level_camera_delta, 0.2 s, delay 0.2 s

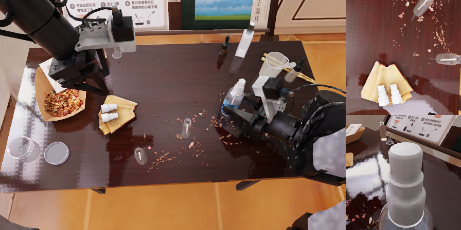R 149 494 266, -76 22 61, 63 1 78, 48. L -127 392 256, 43 89 -13, 9 -18 -98, 48. Camera 551, 1 91 42, 100 -2 0

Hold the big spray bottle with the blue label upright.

R490498494492495502479 L535416508516506414499
